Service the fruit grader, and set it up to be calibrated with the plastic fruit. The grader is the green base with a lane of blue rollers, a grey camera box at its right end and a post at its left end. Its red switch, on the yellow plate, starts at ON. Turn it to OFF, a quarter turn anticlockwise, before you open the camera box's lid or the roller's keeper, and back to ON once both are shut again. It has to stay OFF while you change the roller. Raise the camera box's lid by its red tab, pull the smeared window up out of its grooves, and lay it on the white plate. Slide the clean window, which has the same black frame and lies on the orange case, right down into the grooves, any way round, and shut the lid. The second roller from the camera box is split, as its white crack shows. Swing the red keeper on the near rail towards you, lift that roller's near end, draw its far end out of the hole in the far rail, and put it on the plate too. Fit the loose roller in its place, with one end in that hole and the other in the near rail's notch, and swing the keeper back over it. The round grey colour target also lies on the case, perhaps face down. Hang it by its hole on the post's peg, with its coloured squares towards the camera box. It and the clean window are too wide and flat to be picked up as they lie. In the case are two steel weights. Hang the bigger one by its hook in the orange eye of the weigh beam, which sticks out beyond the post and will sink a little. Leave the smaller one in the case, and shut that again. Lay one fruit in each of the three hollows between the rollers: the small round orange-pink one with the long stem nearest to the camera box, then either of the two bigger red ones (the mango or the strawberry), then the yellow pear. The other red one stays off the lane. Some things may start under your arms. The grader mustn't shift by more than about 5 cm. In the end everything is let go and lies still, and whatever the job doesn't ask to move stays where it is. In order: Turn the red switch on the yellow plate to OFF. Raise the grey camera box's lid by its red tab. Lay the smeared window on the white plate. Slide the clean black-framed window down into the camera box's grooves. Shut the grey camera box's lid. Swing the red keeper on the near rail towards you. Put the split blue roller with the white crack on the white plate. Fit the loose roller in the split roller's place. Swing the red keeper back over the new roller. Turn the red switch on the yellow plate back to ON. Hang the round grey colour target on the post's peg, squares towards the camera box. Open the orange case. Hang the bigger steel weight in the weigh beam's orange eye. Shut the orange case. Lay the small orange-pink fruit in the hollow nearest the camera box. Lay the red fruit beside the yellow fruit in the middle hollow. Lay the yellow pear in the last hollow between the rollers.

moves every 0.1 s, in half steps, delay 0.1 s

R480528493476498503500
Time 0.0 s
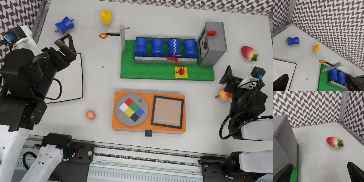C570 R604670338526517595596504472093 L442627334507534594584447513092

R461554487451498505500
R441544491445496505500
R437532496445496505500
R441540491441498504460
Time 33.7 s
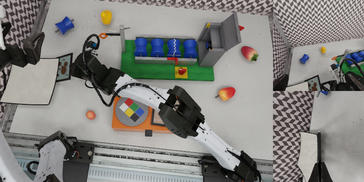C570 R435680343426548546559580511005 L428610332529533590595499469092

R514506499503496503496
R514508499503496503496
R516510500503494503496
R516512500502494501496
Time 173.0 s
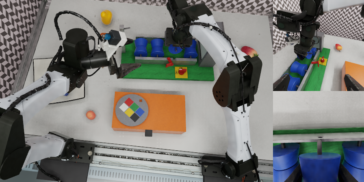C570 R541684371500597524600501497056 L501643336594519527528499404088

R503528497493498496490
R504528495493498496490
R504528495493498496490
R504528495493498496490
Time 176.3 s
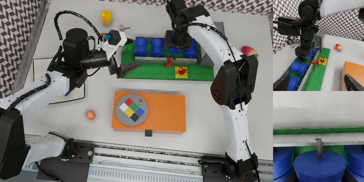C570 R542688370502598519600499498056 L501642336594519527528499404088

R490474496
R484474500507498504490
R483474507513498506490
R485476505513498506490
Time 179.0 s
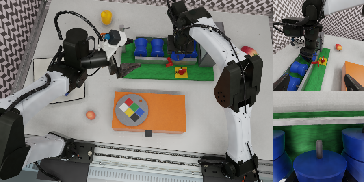C570 R544689363503599512600497499055 L501642336594519527528499404088

R487528524507500504490
R487528524507500504490
R486528522506500502490
R486528522506500502490
R487528524507500504490
R487528524507500504490
R487528524506500502490
R487528524507500501490
R487528524507500501490
R487528524507500504490
R487528524507500504490
R487528524507500504490
R486528522507500504490
R490516518506500502490
R494506510
R495496506504500501490
R496484502
R497474500
R498464499
R498464499505500504490
R497464503507500504490
R495464509510500504490
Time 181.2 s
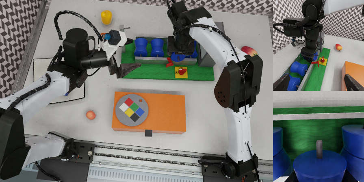C570 R545689361503599510600497499055 L501642336594519527528499404088

R495464509510500504490
R495464509510500504490
R495464509510500504490
R495464509510500504490
R496466510510500504490
R491468516512500505490
R486474519513498503490
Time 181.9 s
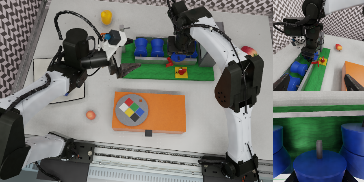C570 R545687361503599510600497499055 L501642336594519527528499404088

R484486521511498502490
R486494525510500501490
R482496530511500502490
R482498532511500502490
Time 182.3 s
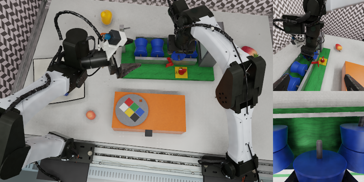C570 R544685362502599512600498499055 L501642336594519527528499404088

R485506532510500501490
R485514532510500501490
R486522528508500499490
R488528526507500498490
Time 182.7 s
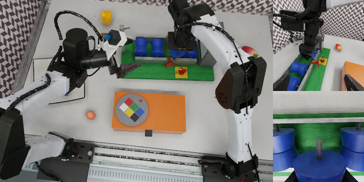C570 R543683363500599515600500499055 L501642336594519527528499404088

R489532525
R492536522
R493536520
R494536519
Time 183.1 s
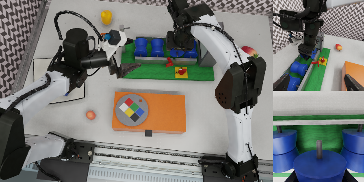C570 R542683364500599516600500500055 L501642336594519527528499404088

R494530519
R494528519
R494528519
R494530519
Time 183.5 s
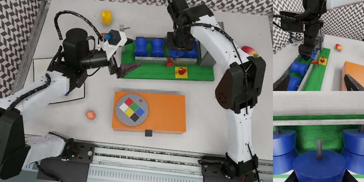C570 R542684364500599517600500500055 L501642336594519527528499404088

R495528517
R498524511
R501512508
R500496506
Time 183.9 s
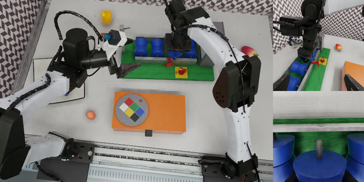C570 R541688366501599517600499500055 L501642336594519527528499404088

R500490506
R500492506
R500492506
R500492503
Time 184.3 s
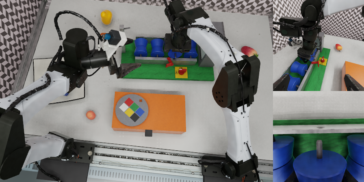C570 R542688366502598517600498499055 L501642336594519527528499404088

R499492502
R500494500
R500494500
hold
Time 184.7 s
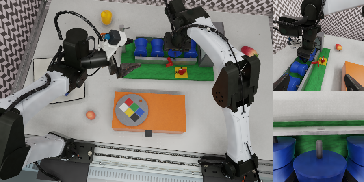C570 R541688367501598518600499499055 L501642336594519527528499404088

hold
hold
hold
hold
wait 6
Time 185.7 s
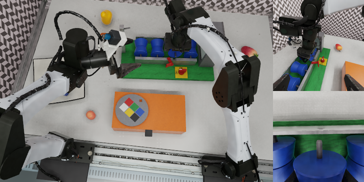C570 R541687367502598518600498499055 L501642336594519527528499404088

hold
R503502503
R506504505
R506506505
R503508505
R503510505
R502514507
R502516507
R502518507
R502522507
R503524508
R505528507
R505532504
R504534501
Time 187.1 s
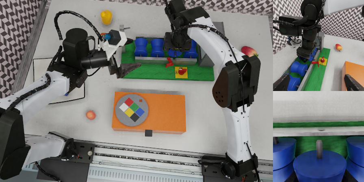C570 R541687367501598519600499499055 L501642336594519527528499404088

R506536500496500499490
R504530501
R504528501
R504528501
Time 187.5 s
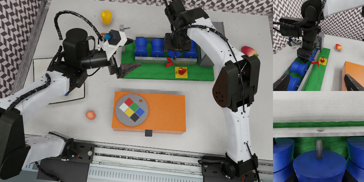C570 R542689367501598519600499499055 L501642336594519527528499404088

R504528501
R504528501
R504528501
R503528500
R503524497
R500514497
hold
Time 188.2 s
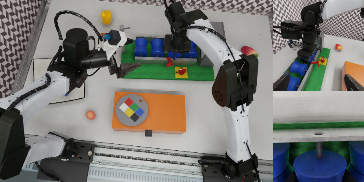C570 R542692367502598517600498499055 L501642336594519527528499404088

R499496502
hold
hold
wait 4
R500498503
